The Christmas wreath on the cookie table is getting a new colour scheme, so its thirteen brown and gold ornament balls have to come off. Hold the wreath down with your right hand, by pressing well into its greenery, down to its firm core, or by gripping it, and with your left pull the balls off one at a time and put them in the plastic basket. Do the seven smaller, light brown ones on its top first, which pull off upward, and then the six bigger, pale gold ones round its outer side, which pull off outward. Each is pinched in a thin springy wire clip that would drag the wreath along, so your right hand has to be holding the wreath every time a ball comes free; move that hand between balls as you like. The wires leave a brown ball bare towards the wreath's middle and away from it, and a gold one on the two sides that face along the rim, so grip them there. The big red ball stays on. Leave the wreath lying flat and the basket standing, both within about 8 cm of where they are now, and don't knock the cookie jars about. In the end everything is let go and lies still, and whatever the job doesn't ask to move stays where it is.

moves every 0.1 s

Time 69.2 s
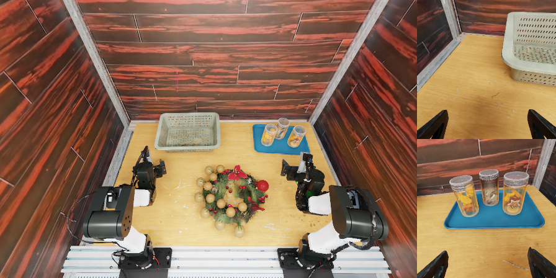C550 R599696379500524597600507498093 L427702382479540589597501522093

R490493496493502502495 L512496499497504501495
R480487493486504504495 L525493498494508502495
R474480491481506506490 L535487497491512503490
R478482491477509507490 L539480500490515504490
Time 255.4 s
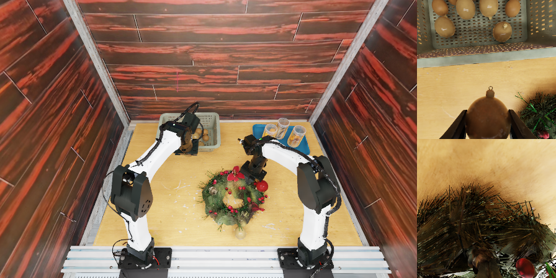C550 R543709355482597482579503438000 L475683384501593536600501495047

R509532501499498494500 L491502537
R509532500499498493500 L489501545501498499500
R509532501499499494500 L489503536
R509532501499499494500 L489506534499498499500
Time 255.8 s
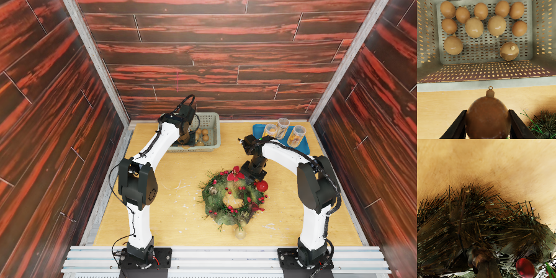C550 R543709355482597482579503438000 L471683395500593538600501497047

R509532501499498494500 L490507535499498500500
R509532501499499494500 L488508544
R510532501499499493500 L489510534
R510532501499498493500 L489518530499498499500
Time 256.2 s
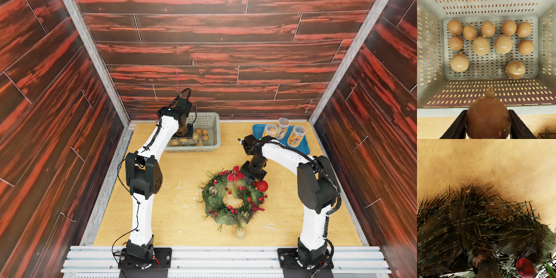C550 R543709355482597482579503438000 L468684407499592539600501499047

R510532501499499494500 L490524529500498499500
R510532501499499494500 L491527537502498498500
R509532500499498493500 L493523533502498498500
R509532501499498494500 L496528530503499498500
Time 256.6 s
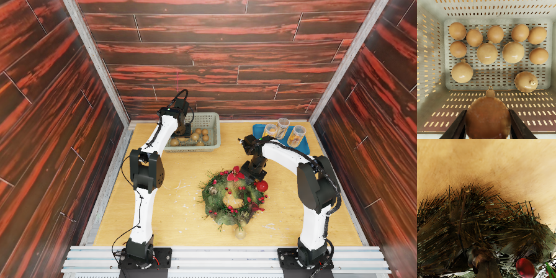C550 R543709355482597482579503438000 L464691414498593537600501501047

R510532501499499494500 L499532526502499499500
R509532501499499494500 L501536525
R509532500499498493500 L500536521
R510532501499499493500 L499534518
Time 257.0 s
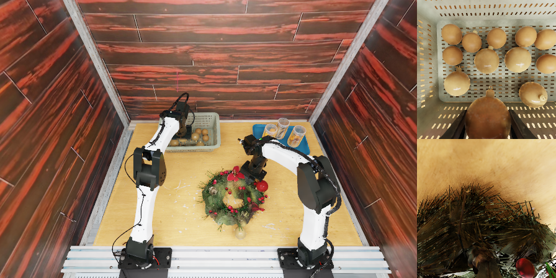C550 R543709355482597482579503438000 L464699418498593538600501501047

R510532501499499494500 L498529516500499499500
R509532501499499494500 L499528515
R509532501499498494500 L499528514
R509532500499498493500 L499521513
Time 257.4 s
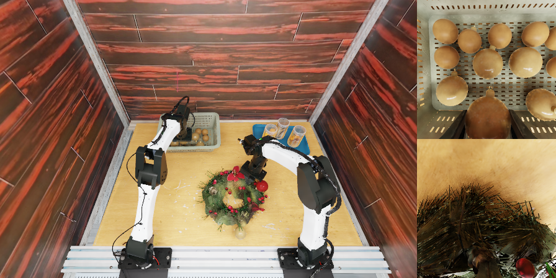C550 R543709355482597482579503438000 L464705420498593536600502501047

R510532501499499493500 L500517512
R510532501499499494500 L499517511
R509532501499499494500 L499521510
R509532501499498493500 L499523509
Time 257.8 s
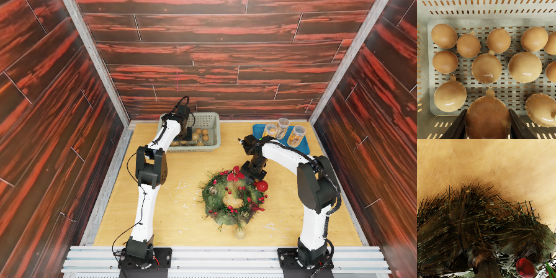C550 R543709355482597482579503438000 L464706422498592538600501501047

R509532501499498493500 L498525508
R510532501499499494500 L498523507
R510532501499499494500 L498519506
R509532501499498494500 L499516506
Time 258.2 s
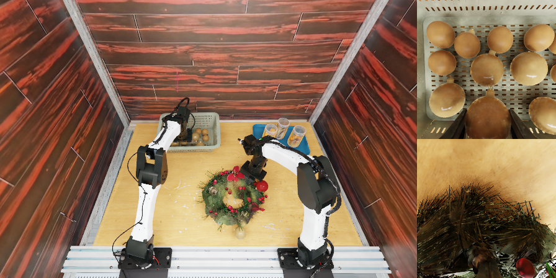C550 R543709355482597482579503438000 L464708422498592538600501501047

R509532501499499493500 L499515506
R509532501499499494500 L499515506
R510532500499499494500 L499515505
R509532501499498494500 L499513504
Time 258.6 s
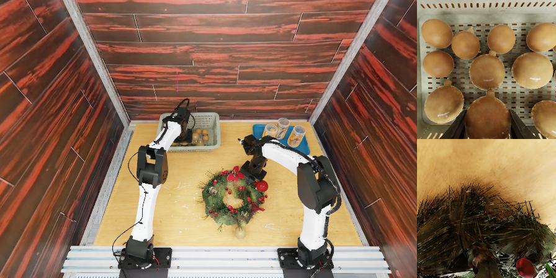C550 R543709355482597482579503438000 L464712422498593537600501502047

R509532501499498494500 L499506504
R509532500499498493500 L500500503
R510532500499499493500 L500497502
R510532501499499494500 L501497502
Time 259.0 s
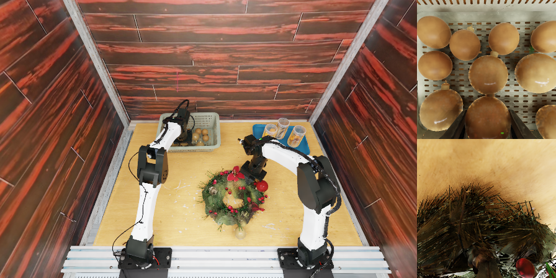C550 R543709355482597482579503438000 L464713423499593537600501502047

R510532501499498493500 L501497501
R509532501499498494500 L500497501
R509532501499499494500 L500497501
R509532501499499494500 L501497501
R510532501499498493500 L500499500
R509532500499498493500
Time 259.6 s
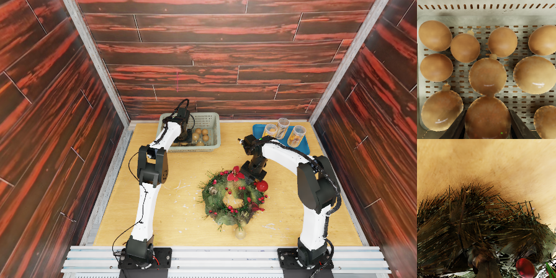C550 R543709355482597482579503438000 L464712424499592538600500502047

R509532500499499494500
R510532501499499494500
R510532501499499493500
R510532500499499493500
R510532501499499494500
R510532501499499494500
R510532500499499493500 L500501499499500500514
R509532501499498493500 L500501499499500500511
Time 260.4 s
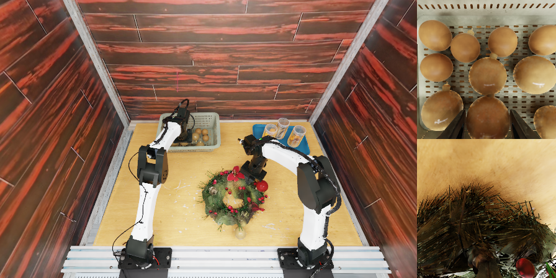C550 R543709355482597482579503438000 L464712424499593538600500502055

R509532501499498494500 L500501499499500500506
R510532501499499494500
R510532500499499493500
R509532500499498493500
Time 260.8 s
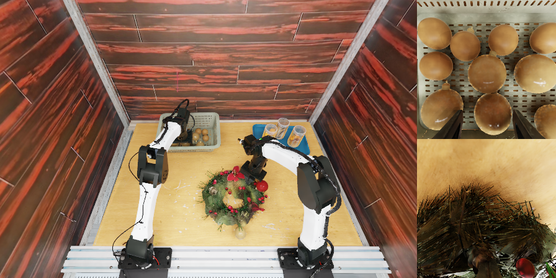C550 R543709355482597482579503438000 L464712423499593537600501502058

R509532500499499494500 L500490498
R510532501499499493500 L500480496
R510532500499498493500 L501465492502500500500
R509532501499498494500 L501453490504500499500
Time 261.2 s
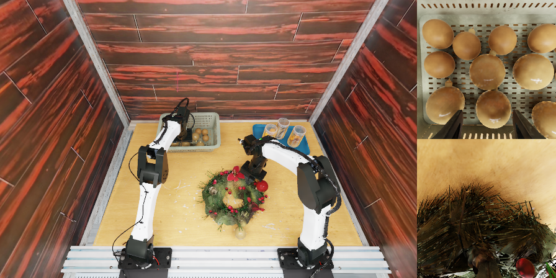C550 R543709355482597482579503438000 L464710422499593536600501502058

R509532501499499494500 L506440478503500500508
R510532500499499493500 L511423469504500499508
R510532501499499493500 L509432475504500499505
R509532501499498494500 L515446470503501500500
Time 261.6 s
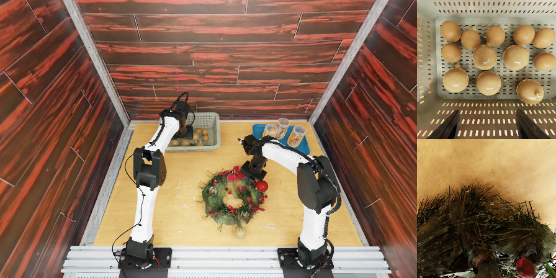C550 R543709355482597482579503438000 L466696416500593537600499502065

R510532501499499494500 L516463466
R510532500499499493500 L518473457499500502500
R509532501499499493500 L513476466
R509532501499499494500 L513476469
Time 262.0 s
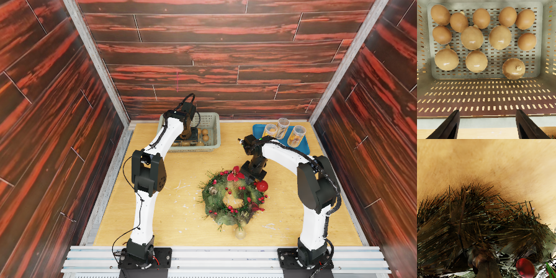C550 R543709355482597482579503438000 L473691406500594534600500500065

R510532501499498494500 L513479467503498501500
R510532501499499493500 L516482460503498501500
R509532500499498494500 L513480472505499500500
R510532501499499494500 L516479473506499500500
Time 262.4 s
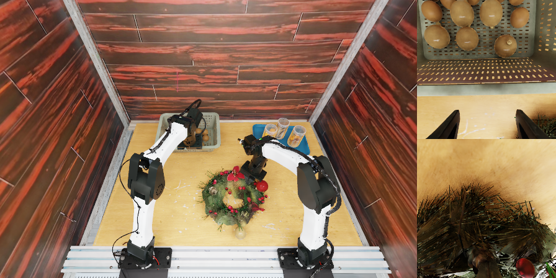C550 R543709355482597482579503438000 L478691394499595531600501500065

R510532501499499493500 L516481473507499500500
R509532500499498493500 L517484465506498500500
R510532501499499493500 L513484474506498500500
R510532501499499494500 L515482474506498499500
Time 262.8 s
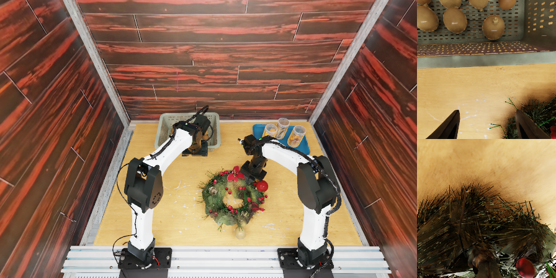C550 R543709355482597482579503438000 L484690385499595531600501499065

R510532501499499494500 L515483473506498499500
R509532500499498493500 L515486464505498500500
R509532500499498493500 L511485472505498500500
R510532501499499494500 L513485472505498500500
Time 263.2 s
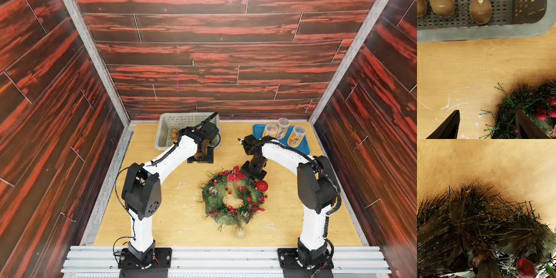C550 R543709355482597482579503438000 L490689375499595532600501499065

R510532500499499493500 L513486470505498500500
R509532500499498493500 L513489462504498500500
R510532501499499493500 L510488469504498500500
R510532501499499494500 L510487470504498500500
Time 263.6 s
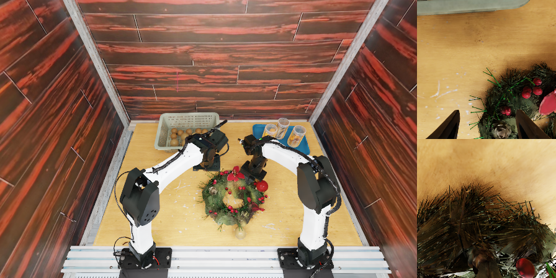C550 R543709355482597482579503438000 L497688365500595532600501498065

R510532501499499494500 L510488469504497500500
R509532501499498494500 L510490462503497501500
R510532500499498493500 L506490468503498501500
R509532500499498493500 L506490468503498501500
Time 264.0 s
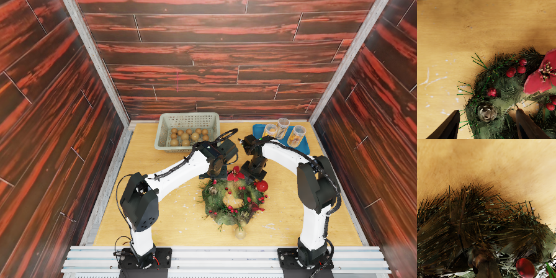C550 R543709355482597482579503438000 L504688355501595532600500497065

R509532501499499494500 L506490467503497501500
R510532501499499493500 L509491462503497501500
R510532501499498493500 L505491469503498501500
R509532501499498494500 L504491469503497501500
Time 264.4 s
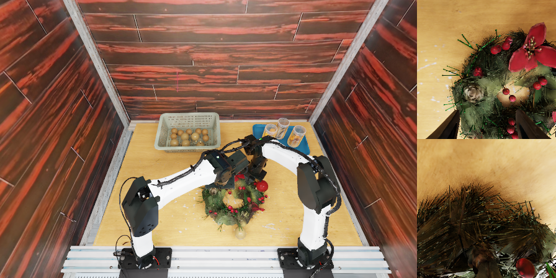C550 R543709355482597482579503438000 L510688345501595532600500497065

R510532501499499493500 L504491468503497501500
R510532501499499493500 L507490463503497501500
R510532500499499494500 L504490470503498501500
R510532500499499494500 L504490472503497501500
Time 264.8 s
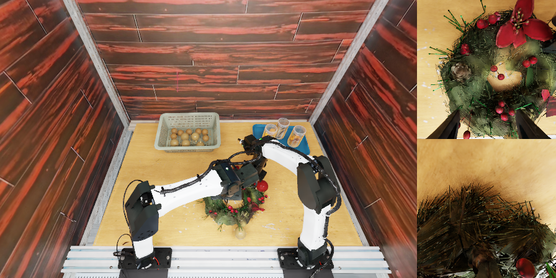C550 R543709355482597482579503438000 L515688334501595532600500497065

R510532500499498493500 L506489472503497501500
R510532500499499493500 L511489467503497501500
R510532501499499493500 L509492473503498501500
R510532501499499493500 L507498474502498502500
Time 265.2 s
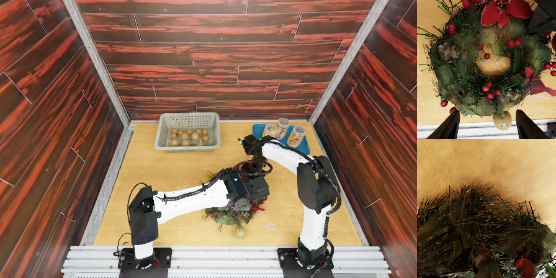C550 R543709355482597482579503438000 L521686324503595532600498497065

R510532501499498493500 L507500473502497503500
R510532501499499493500 L511499468503497503500
R510532501499499494500 L508498474503498503500
R510532501499498494500 L506505476503498503500
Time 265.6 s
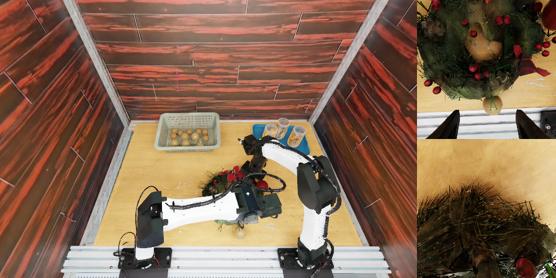C550 R543709355482597482579503438000 L527687314503595532600498497065

R510532500499498493500 L505512477503497503500
R509532500499498493500 L508518474503498503500
R510532501499499494500 L506513480503499503500
R510532501499499494500 L504520488503499501500
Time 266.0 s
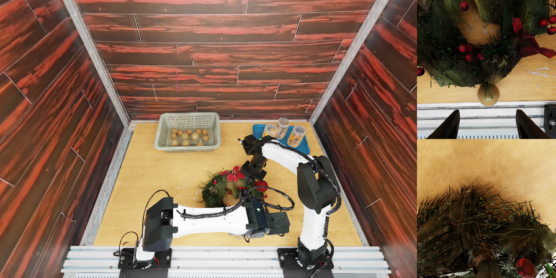C550 R543709355482597482579503438000 L530693305500595531600501497065

R510532500499498493500 L502526494503498500500
R510532500499498493500 L501535496503498500500
R510532501499499494500 L499531497503499501500
R510532501499499493500 L500528499503500501500
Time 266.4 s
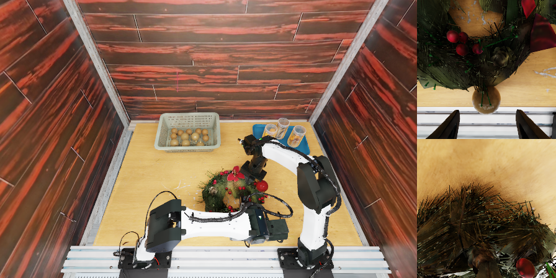C550 R543709355482597482579503438000 L531702304499595531600501500065

R510532500499499493500 L499523501503500500500
R509532500499499494500 L498522502503500500500
R510532501499498494500 L496521501503501501500
R510532501499499493500 L496518501503501501500
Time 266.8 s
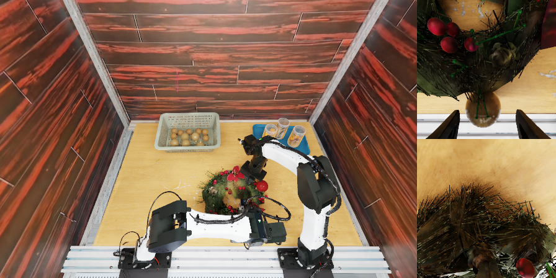C550 R543709355482597482579503438000 L531708304500595531600500500065

R510532501499499493500 L496514501503501501500
R510532501499499493500 L495512501503501502500
R510532500499498493500 L494512501503501502500
R510532500499498494500 L493513501503501502500
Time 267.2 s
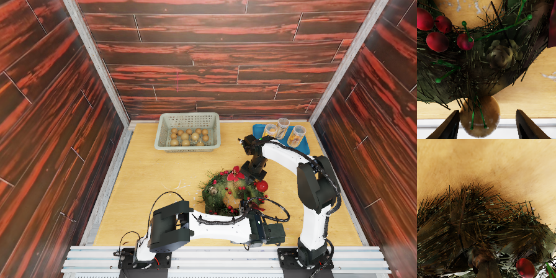C550 R543709355482597482579503438000 L532711304501595531600499500065

R510532500499499493500 L493513501503501503500
R510532501499499493500 L493510501503501503500
R510532501499499493500 L493506501503501503500
R510532501499498493500 L493504501503501502500
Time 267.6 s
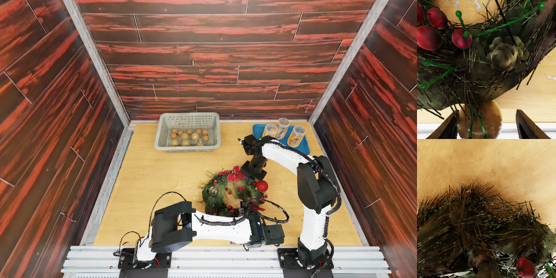C550 R543709355482597482579503438000 L532714304501595531600499500065

R510532500499499494500 L493503501503501502500
R510532500499499494500 L492502501503501502500
R509532500499498493500 L492502501503501502500
R510532500499498493500 L493501501503501502500
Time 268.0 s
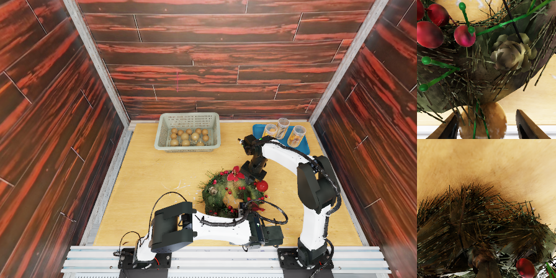C550 R543709355482597482579503438000 L531715304500595532600500500065

R510532500499499493500 L496498502
R510532501499499493500 L499496502
R510532500499499493500 L499496501
R510532500499499494500 L499497500
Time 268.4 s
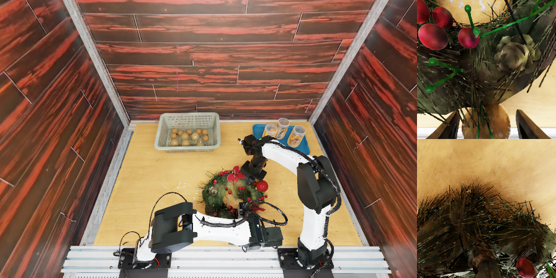C550 R543709355482597482579503438000 L530715304499594534600501499065

R510532501499498493500 L499497500
R510532500499499493500 L500497500
R510532500499499493500 L500497500
R510532500499498493500 L500496500
R510532501499499493500 L500497500
R510532500499499493500 L500497500
R510532500499499493500
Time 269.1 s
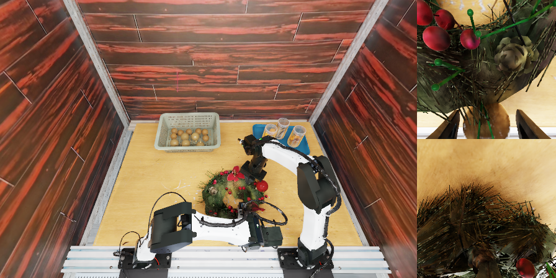C550 R543709355482597482579503438000 L530714304500594534600501499065

R510532500499499493500
R510532501499499493500
R510532500499498493500
R510532500499499493500 L500500499500500501495
R510532501499499493500 L500500499500500501495
R510532501499499493500 L500500500500500500490
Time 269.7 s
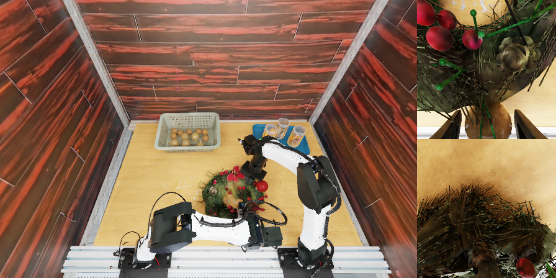C550 R543709355482597482579503438000 L530714304499594534600501499060

R510532501499498494500 L501500500500500500490
R510532500499498493500 L502500500500500500490
R510532500499499493500 L502500500500500499490
R510532500499499493500 L502500500500500499490
